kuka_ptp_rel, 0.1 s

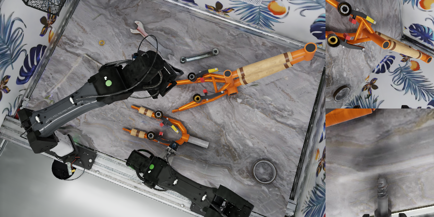R joints 81 92 56 -54 8 94, 67 -47 44, 13 -2 -99, -23 -97 -1, 29. L joints -42 92 102 -50 3 -105, 327 -2 324, 53 -55 -65, 65 -24 72, 39. Camera 15 -73 1181, 23 8 -97, 35 -94 0

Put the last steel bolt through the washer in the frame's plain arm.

R: PTP_REL {A1 -0.12, A2 0.26, A3 -0.43, A4 0.71, A5 -0.04, A6 -0.21}
R: GRIP(28.3)
L: GRIP(39.8)
